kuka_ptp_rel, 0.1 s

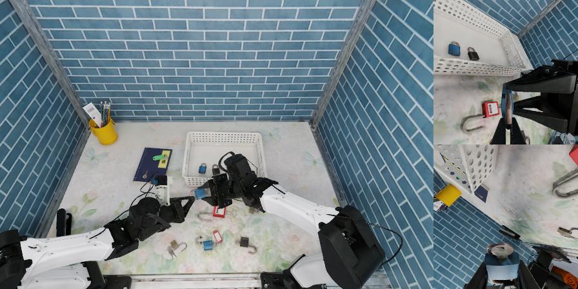R joints 35 80 47 -10 -29 111, 259 -18 152, 24 76 -60, -81 -19 -56, 35. L joints -55 69 23 27 -8 -50, 230 21 160, 66 -68 -32, -33 -64 69, 6. Camera -130 -51 868, 64 -2 -77, -1 -100 1

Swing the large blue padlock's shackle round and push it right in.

R: PTP_REL {A1 -0.19, A2 0.08, A3 0.15, A4 -0.30, A5 -0.10, A6 -0.14}
R: GRIP(0.0)
L: PTP_REL {A1 -0.35, A2 -1.80, A3 0.17, A4 -3.41, A5 -0.40, A6 -0.16}
L: GRIP(31.0)
